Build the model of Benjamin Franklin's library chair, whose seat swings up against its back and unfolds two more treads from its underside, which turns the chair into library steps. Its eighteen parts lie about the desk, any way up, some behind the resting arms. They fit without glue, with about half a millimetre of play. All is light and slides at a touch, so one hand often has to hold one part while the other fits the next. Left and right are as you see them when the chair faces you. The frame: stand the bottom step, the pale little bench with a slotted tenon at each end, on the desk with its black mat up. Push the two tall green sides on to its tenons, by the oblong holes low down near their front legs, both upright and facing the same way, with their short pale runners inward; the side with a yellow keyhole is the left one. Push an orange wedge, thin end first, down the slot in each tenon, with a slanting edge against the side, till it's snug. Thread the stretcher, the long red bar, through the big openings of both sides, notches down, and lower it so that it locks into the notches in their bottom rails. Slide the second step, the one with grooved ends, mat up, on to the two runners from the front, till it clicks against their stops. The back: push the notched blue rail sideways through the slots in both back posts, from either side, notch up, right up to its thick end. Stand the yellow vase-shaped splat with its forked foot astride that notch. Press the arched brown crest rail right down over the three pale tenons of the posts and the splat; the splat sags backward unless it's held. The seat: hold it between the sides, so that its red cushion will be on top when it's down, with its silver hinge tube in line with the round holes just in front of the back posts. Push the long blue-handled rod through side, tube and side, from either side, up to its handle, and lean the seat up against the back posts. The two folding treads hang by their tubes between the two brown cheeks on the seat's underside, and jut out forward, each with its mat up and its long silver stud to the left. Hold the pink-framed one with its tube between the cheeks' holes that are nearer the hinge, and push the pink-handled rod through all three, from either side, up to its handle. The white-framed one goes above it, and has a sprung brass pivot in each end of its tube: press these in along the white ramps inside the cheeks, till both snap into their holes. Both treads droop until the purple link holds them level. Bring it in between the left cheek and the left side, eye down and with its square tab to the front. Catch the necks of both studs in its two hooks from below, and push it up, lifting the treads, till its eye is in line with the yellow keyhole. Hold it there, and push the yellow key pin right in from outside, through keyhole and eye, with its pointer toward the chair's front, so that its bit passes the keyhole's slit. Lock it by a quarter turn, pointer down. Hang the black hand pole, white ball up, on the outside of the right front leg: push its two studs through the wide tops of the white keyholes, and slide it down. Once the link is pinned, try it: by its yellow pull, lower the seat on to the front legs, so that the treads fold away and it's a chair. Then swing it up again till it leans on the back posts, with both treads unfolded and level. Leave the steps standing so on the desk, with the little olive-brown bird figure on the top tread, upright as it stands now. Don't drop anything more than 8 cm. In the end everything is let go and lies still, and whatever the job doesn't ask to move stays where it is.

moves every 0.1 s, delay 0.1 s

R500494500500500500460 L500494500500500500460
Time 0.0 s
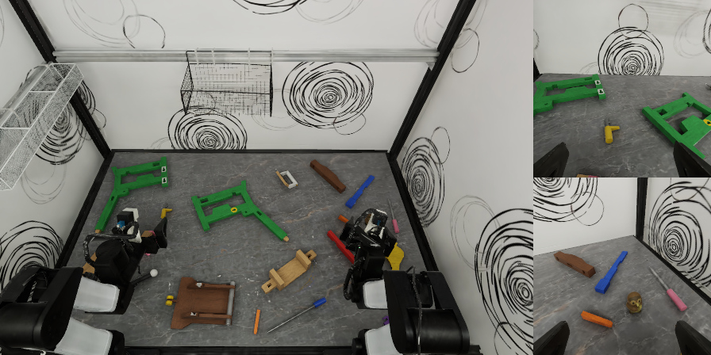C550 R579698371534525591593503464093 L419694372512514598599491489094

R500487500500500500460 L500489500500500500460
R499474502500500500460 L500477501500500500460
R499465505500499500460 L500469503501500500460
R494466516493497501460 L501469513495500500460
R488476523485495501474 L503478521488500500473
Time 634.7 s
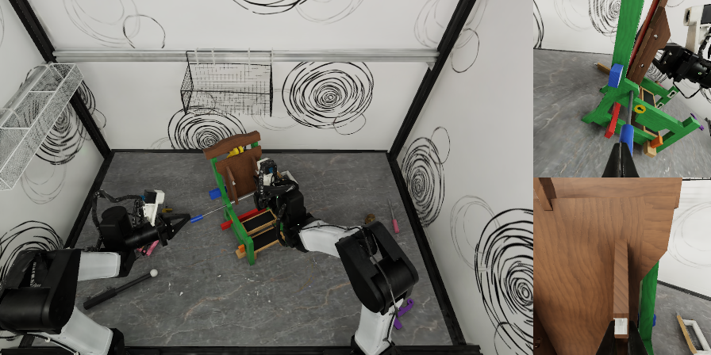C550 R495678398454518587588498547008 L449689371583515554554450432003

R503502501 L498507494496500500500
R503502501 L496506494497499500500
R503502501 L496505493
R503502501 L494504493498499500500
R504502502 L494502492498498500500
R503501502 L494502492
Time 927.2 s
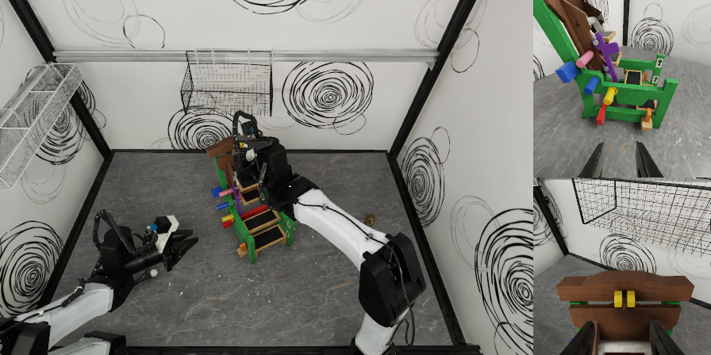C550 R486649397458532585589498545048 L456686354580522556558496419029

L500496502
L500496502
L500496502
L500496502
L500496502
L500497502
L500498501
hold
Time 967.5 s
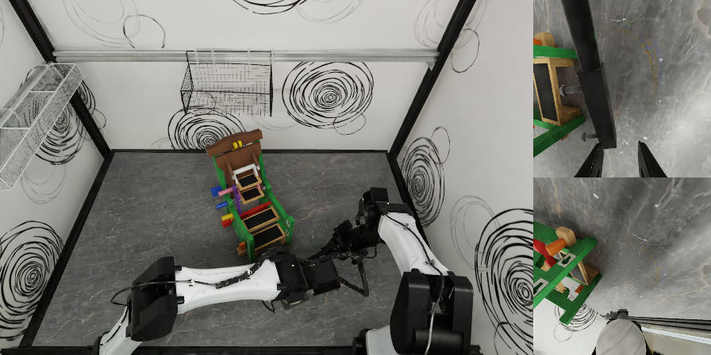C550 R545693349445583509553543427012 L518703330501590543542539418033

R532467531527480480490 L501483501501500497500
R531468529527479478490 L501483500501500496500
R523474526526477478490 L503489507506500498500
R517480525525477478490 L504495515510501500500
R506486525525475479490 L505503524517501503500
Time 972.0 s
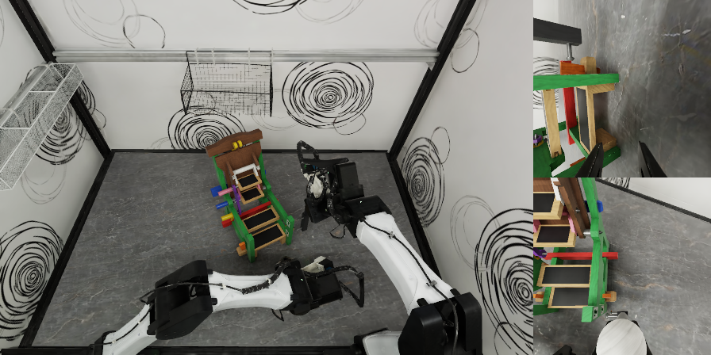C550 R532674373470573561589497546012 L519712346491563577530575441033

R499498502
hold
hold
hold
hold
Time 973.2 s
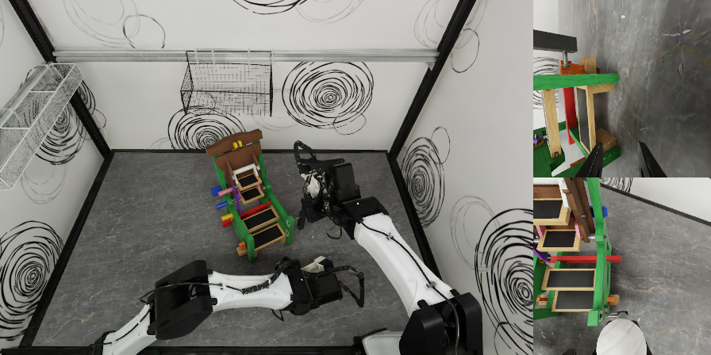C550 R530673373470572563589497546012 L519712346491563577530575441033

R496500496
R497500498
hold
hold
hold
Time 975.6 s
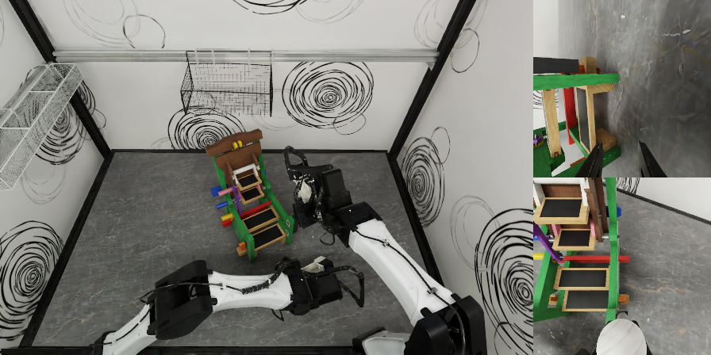C550 R525673370469571563588497546012 L519712346491563577530575441033

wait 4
R500501500
hold
R499502500
R499503500
R499503500
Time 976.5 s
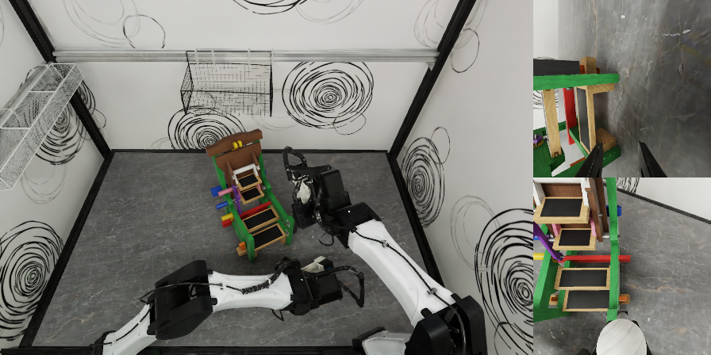C550 R524674369470571563589497546012 L519712346491563577530575441033

R499504500
R499503500
R499504500
R500504500
R500504500
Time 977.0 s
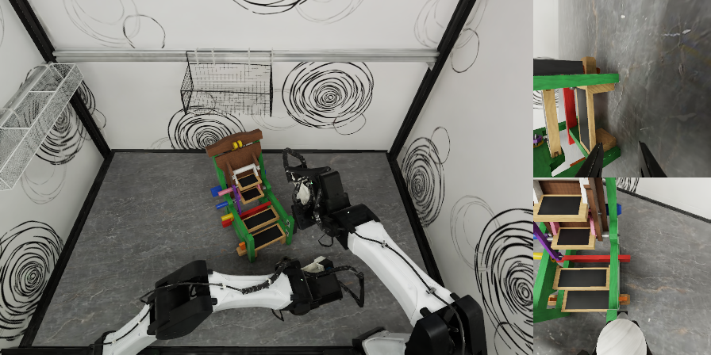C550 R524675369470571564589497546012 L519712346491563577530575441033

R500504500
R500504500
R500504500
R500504499
R500503499
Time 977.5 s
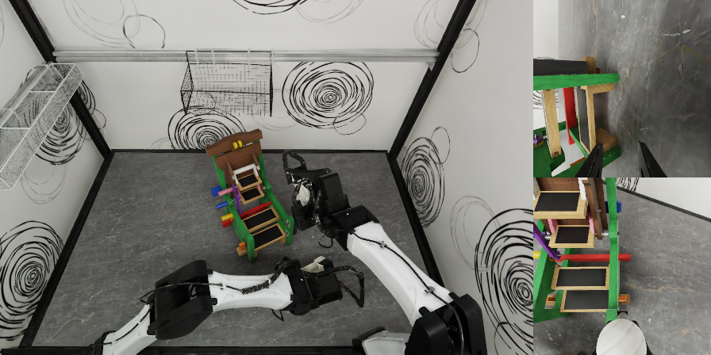C550 R524676369470571564589497546012 L519712346491563577530575441033

R500502499
R500502500
R500502500
hold
R500502500
R500502500
R500502500
R500502500
R500502500
R500502500
hold
R500502500
hold
hold
R500502500
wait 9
R500500500 L495493496498499495500
R500499500 L490487492497498490500
L484477486495496483500
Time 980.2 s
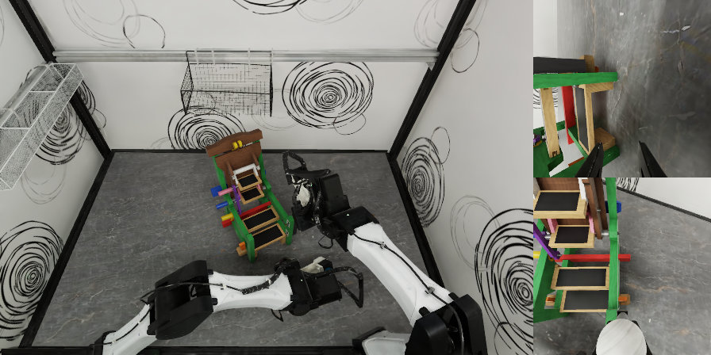C550 R524676369470571564589497546012 L517714345490564576529575441033

R500498500 L485459483495495475500
R500498500500500500528 L486449481494495468500
R500498500500500500528 L485452479493495466500
R500498500500500500523 L481463480491495467500
R500495500 L480471482490495468500
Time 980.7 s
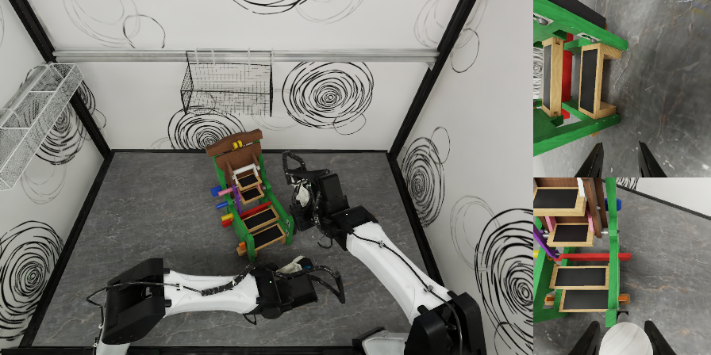C550 R524677370470572563589497546039 L505705338500571570548562437033

R501491497 L479477487490497469500
R503488494 L478478492490498470500
R505484491 L478478502491500469500
R506478488 L479478507492502469500
R507474487503500501500 L481478511495506468500
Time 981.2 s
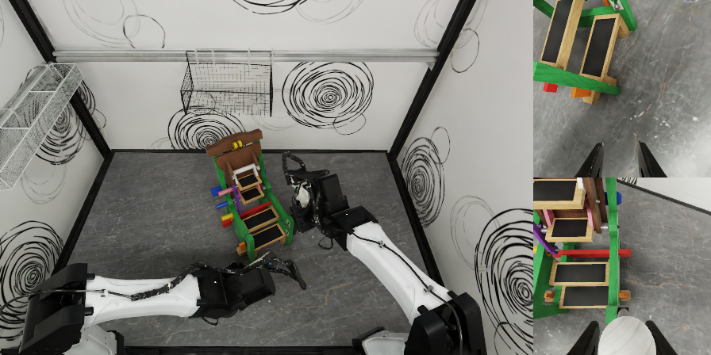C550 R525678368471573562589497546040 L490701333519577561566537434033

R507472488503500502500 L485477513498509468500
R506475490503500501500 L492474517502512468500
R505478492503500501500 L499471520505513467500
R512488492502503501500 L507467525508513468500
R520496493502507501500 L512464529510513468500
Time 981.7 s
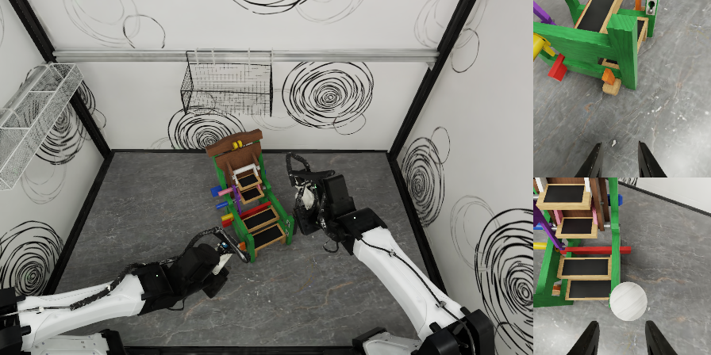C550 R526673364471573562589497546040 L476700340542571556573510432033

R532508492502512501500 L515460534512512468500
R543521492501517501500 L514457537514512469500
R555528504502523501512 L510456538515512471500
R561528516503528502512 L505456538517512473500
R567526525505531502507 L498454535519512474500
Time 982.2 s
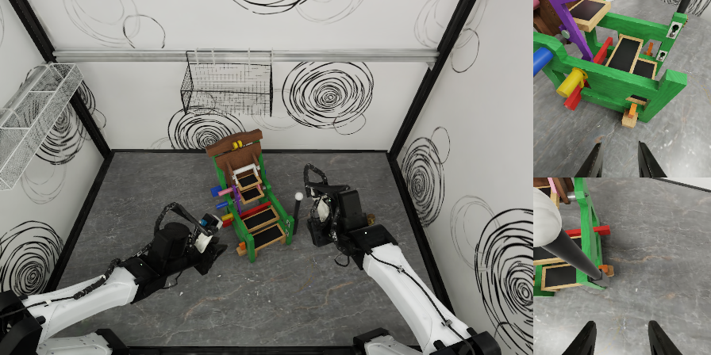C550 R540683361482576563595497531048 L473695354562553558572491431033

R568526527506532501500 L493453532521513476500
R569526526506532501500 L487453526523513479500
R570526524506532501500 L484453522525513482500
R566522526507529500500 L483456514525513486500
R561519529507527500500 L483460509525513488500
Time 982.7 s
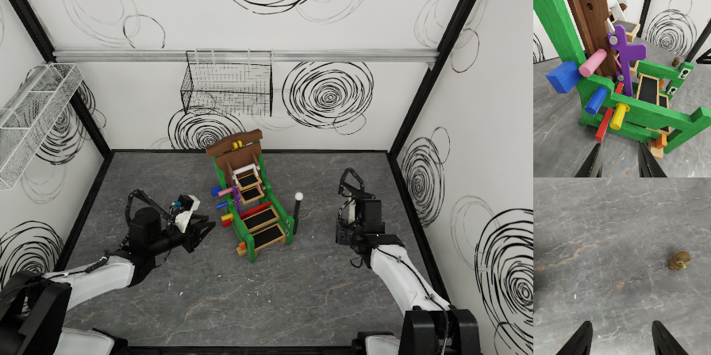C550 R566700368508577563600497491052 L464688368574530560566483427033

R551515532508522500500 L485464504524512491500
R545512532508519499500 L486468500522511494500
R535506532509514499500 L489470497521510496500
R528501533510510498500 L491472496519509497500
R521495531510507498500 L496478495516508499500
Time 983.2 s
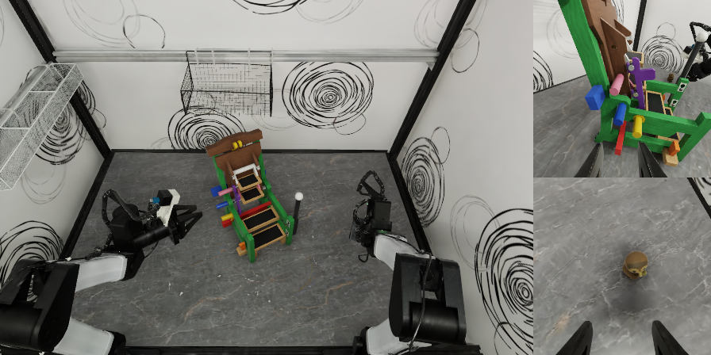C550 R582713375522579558595497469052 L456682372580513559560488421033

R517493527509505498500 L500482495513506500500
R513489520508504499500 L502484495511505500500
R511487515507504499500 L501485496510504500500
R510486511506503499500 L501487496509503500500
R509487510505503499500 L501488497509503501500
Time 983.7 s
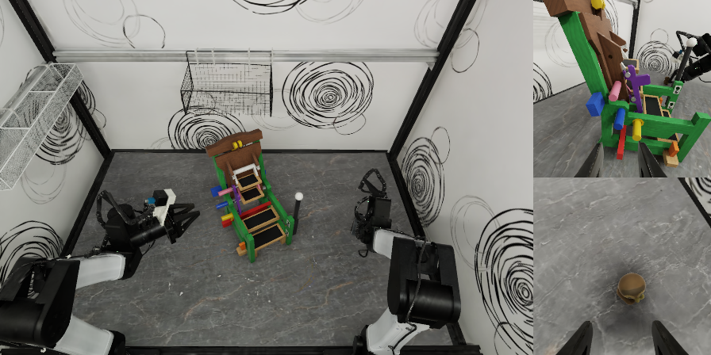C550 R585716381524576560594497466052 L456680372582509557558491419033

R509488509505503499500 L500488497508503501500
R509488508505503499500 L500488498508503501500
R508489508505503499500 L500488498508503500500
R508489507504503499500 L500488498508502500500
R508490507504503499500 L500488498508502500500
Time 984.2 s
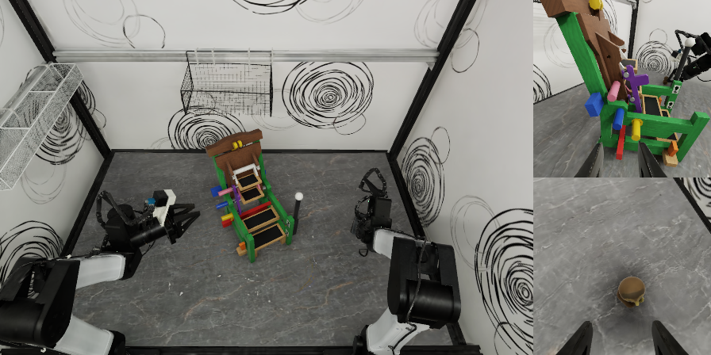C550 R585715381524576561594498466052 L456680371582509556557492418033

R508490507504503499500 L500487498508502500500
R508490506504503499500 L500487498508502500500
R508490507504503499500 L500488498508502500500
R508490506504503499500 L500488498508502500500
R508490506504503499500 L500488498508502500500
R508490506504503499500 L500488498508502501500
R508490506503503499500 L500488498508502501500
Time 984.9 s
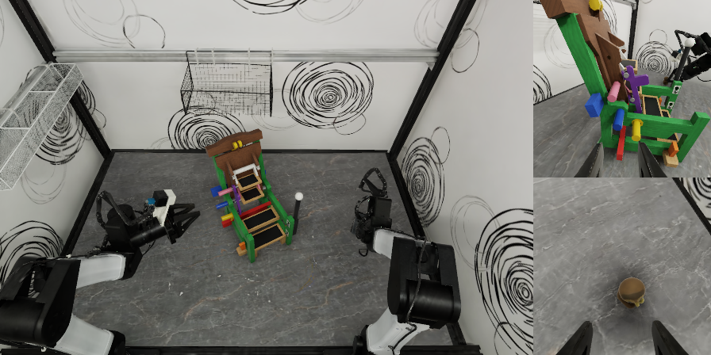C550 R585715381524575561594498466052 L456680371582509556557492418033

R508490506503503499500 L500489498507502501500
R507491506503503500500 L500489498506502500500
R506492505503502500500 L500489498506502500500
R506493504503502500500 L500489498506502500500
R506493505503502500500 L499489498506502500500
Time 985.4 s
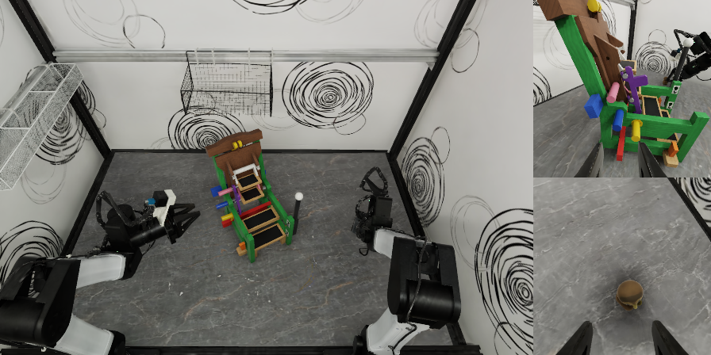C550 R586714382525575562594498465052 L456680371582509556557493418033

R505493505503502500500 L499489499506501500500
R504493504503502500500 L499489499506501500500
R504493504502502500500 L500490499506501500500
R504493504 L500490499506501500500
R504493504 L500490499506501500500
R504493504 L499490499506501500500
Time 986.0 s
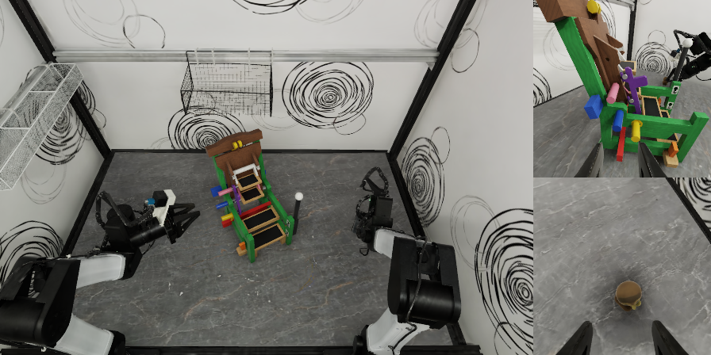C550 R586714382525575562594498465052 L456680371583508556556494418033

R504493504 L500491498505501500500
R504493504 L500491499505501500500
R504494503 L499491499505501500500
R504497501 L499491499505501500500
R503499500 L500491498505501500500
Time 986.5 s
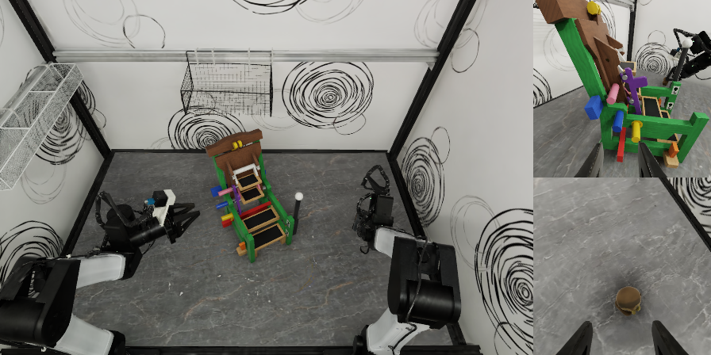C550 R587713383525574563593498464052 L456680371583508556556494418033

L500491498505501500500
L500491499505501500500
L500491499505501500500
L500491499505501500500
L499491499505501500500
L499491498505501500500
L499491498505501500500
L499492498505501500500
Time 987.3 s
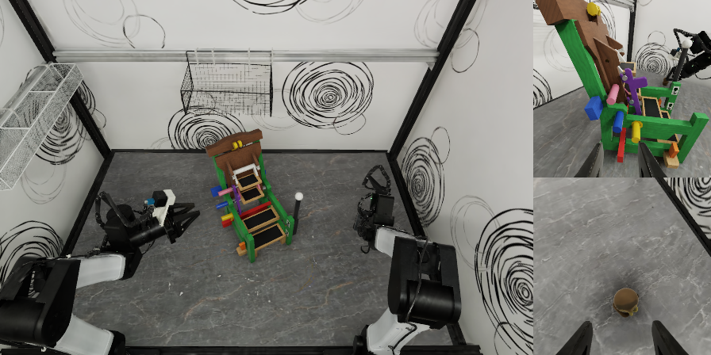C550 R587713383526573563593498464052 L456679371583508556556494418033

L499492498504501500500
L499493498504501501500
L499493498504501501500
L499493498504501501500
L499493498504501500500
L499493498504501500500
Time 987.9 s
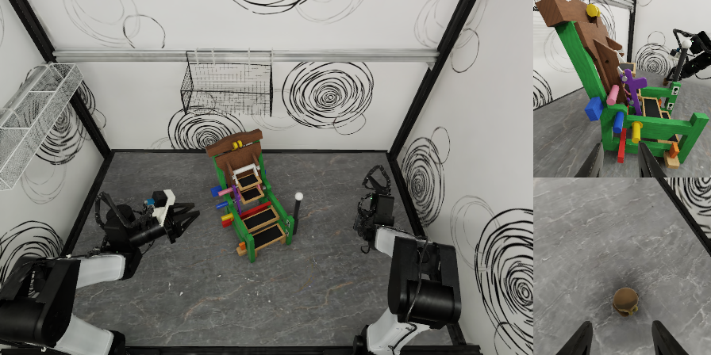C550 R587713383526574563593498463052 L456679371583507556556495418033

L499493498504501500500
L499493498504501500500
L500493498504501500500
L500493499503501500500
L500494499503501500500
L500494499
L500494499
L500494499
L500494499
L500494499
L500494499
L500494499
L500495499
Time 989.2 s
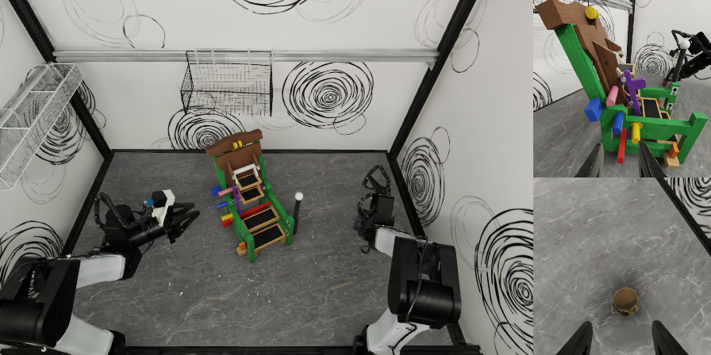C550 R587713383526574563593498463052 L456679371583506555556496417033

L499495500
L499496500
L499496500
L500496500
L500496500
L500496500
R501502502501500499500 L500496500
R503503504 L500496500
R505506507502500498500 L500496500
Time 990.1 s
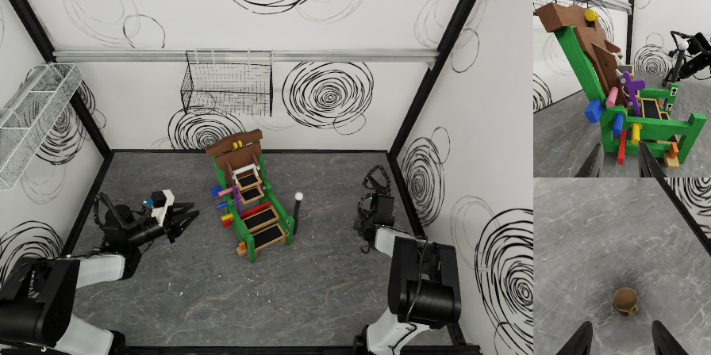C550 R587713383526574563593498463052 L456678371583506555555496417033

R507509510502501498500 L500497500
R507510512503501498500 L500498500
R506508513503500498500
R505504512503500498500
R504503511503499499500
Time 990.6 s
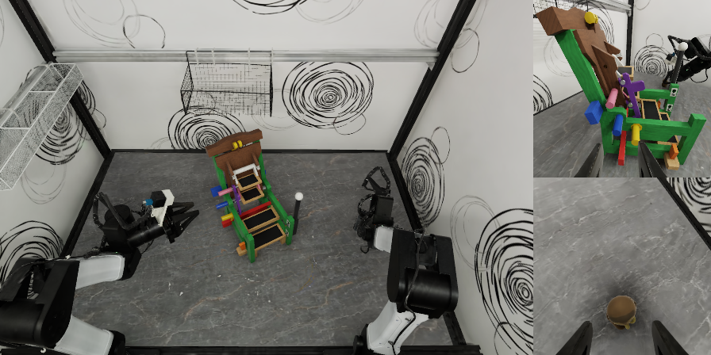C550 R589717385527573562592498462052 L456678371583505555555497417033

R503504511502499499500
R503505509
R501506508
R501505507
R501504506
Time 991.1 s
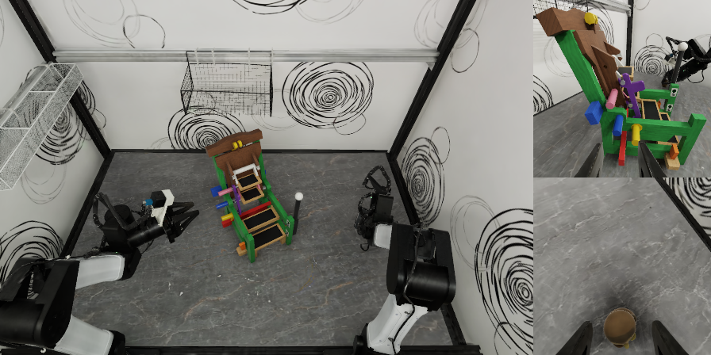C550 R590718388528573563592498461052 L456678371583505555555498417033

R500502505
R500502504
R499501504
R499501504
R499502503
R499502503
R499502503
R499503503
R499502503
R499502503
R499502503
R499502503
R499503503
R499502502
R499501501
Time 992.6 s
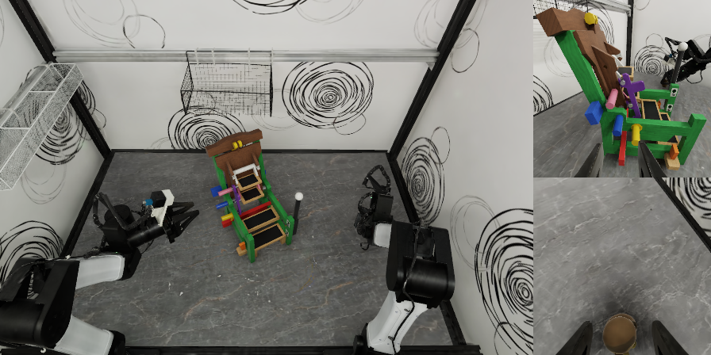C550 R591719389528572563592498462052 L456677371583505555555498417033

hold
hold
hold
hold
hold
hold
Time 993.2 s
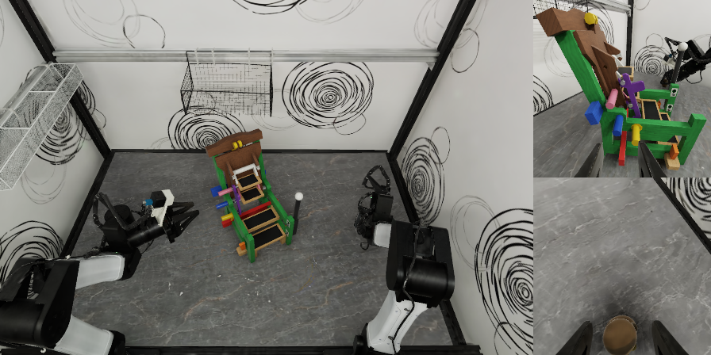C550 R591718389528572564592497462052 L456677371583505555555498417033

R499502499
R499502499
R499502499
R499502499
R499502499
R499502499
R499502499
R499502499
R499502499
R499502499
R499502499
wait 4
R500500499500500500460
R499500499500500500460
R499500499500500500466
R500500499500500500473
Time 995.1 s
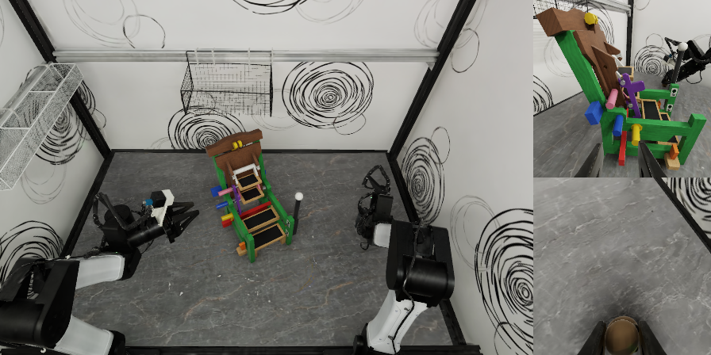C550 R591719389528572564593497462028 L456677371583505555555498417033

R500501499500500500473
R500501499500500500473
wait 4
R500490499
R500479500
R491467507500496499490
R483454516500493498490
R470444529501487497490
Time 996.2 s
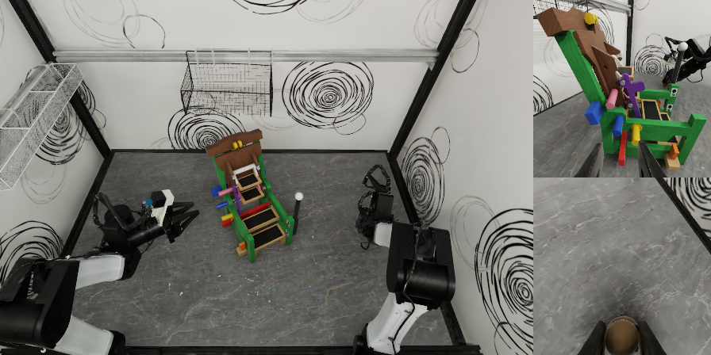C550 R590716389528573563593497463028 L456677371583505555555498417033

R458443533500482496490
R449447528498479496490
R447451522496479496490
R446452515496479496490
R446452511496479495490
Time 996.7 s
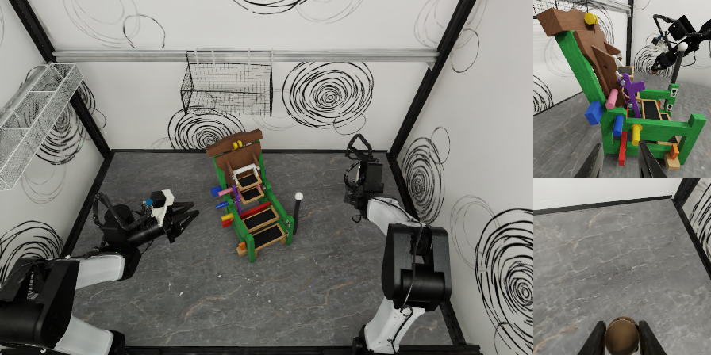C550 R575696403516570570598493484028 L456677371583505555555498417033

R445453505495478495490
R444453500495478495490
R444454495495478495490
R443457490495478495490
R444459484494478495490
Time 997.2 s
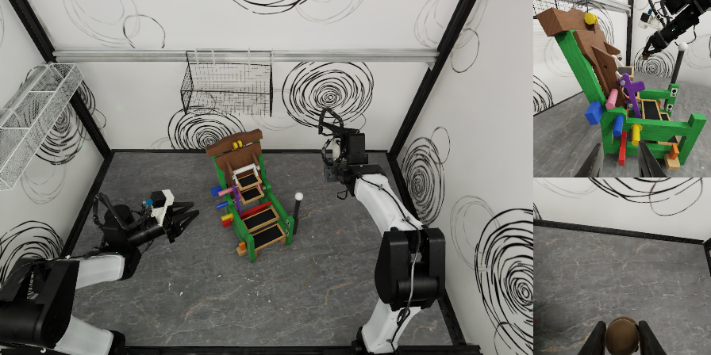C550 R554675409500568573599488511028 L456677371583505555555498417033

R445460480495479494490
R445464475495479495490
R444467470495480495490
R448479469494485498490
R452490470494489500490
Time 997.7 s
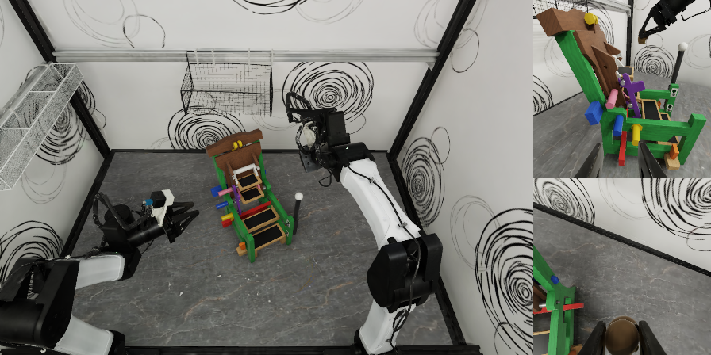C550 R531658403485568571592483536028 L456677371583505555555498417033

R457498472494493501490
R472499480495496501490
R473498481496500503490
R471498482497502505490
R463500478497502506490
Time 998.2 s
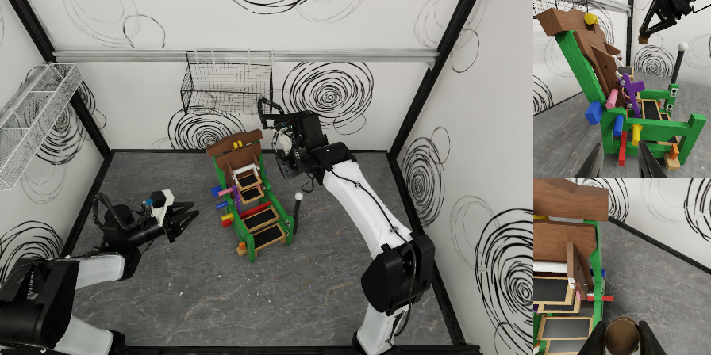C550 R516658395476572565587486547028 L456677371583505555555498417033

R471500482498502505490
R474503482497503505490
R475502482498505506490
R474501483499505506490
R471502486499505506490
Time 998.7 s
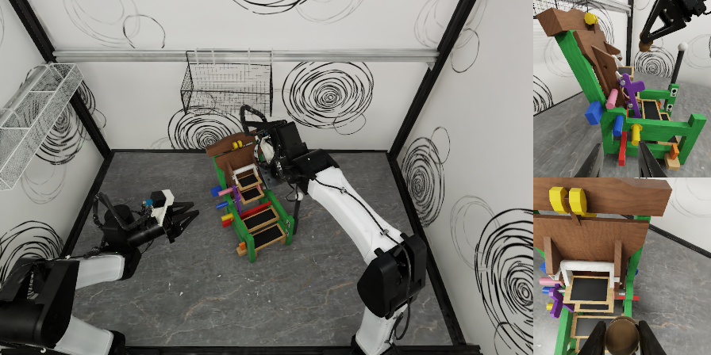C550 R503661388472574561587493549028 L456677371583505555555498417033

R473500492500505506490
R479500498501505505490
R485504506501505504490
R490504510501504502490
R494503512501504502490
